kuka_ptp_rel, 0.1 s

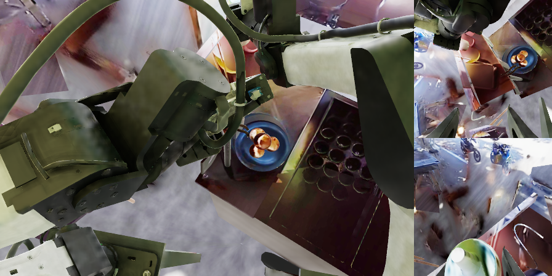R joints 28 126 77 25 1 0, 533 55 359, 81 43 -40, 46 -89 -1, 46. L joints -44 61 47 -37 -20 25, 250 72 440, 67 -16 -72, -68 -52 -52, 55. Camera 53 -1 827, 36 14 -92, 17 -98 -9

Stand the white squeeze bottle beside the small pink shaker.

R: PTP_REL {A1 0.07, A2 0.00, A3 0.00, A4 -0.01, A5 0.04, A6 0.01}
R: GRIP(42.1)
L: PTP_REL {A1 -0.44, A2 0.32, A3 -0.33, A4 0.64, A5 -0.16, A6 0.50}
L: GRIP(54.4)
